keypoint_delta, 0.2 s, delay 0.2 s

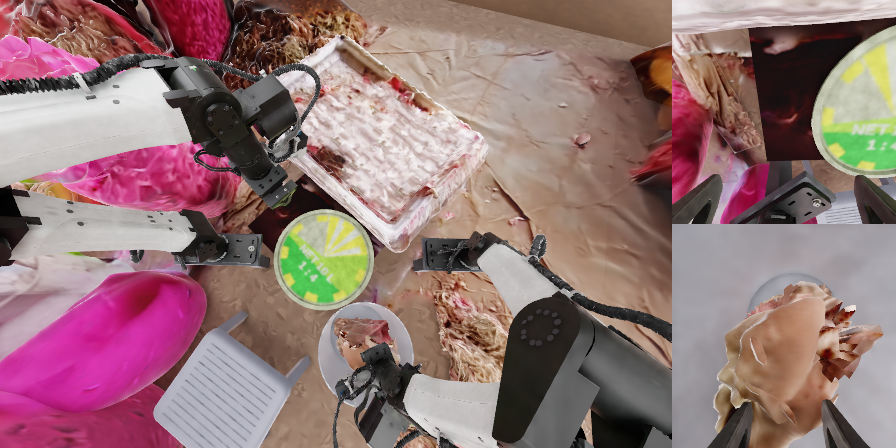R 86 655 -192, -15 99 -5, -35 -1 94, 49. L -152 446 214, 2 100 1, 69 -1 -72, 94. Camera 896, -2 96 27, 100 2 0

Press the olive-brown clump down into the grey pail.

R509534508502502530517500491 L500500500500500500500500500
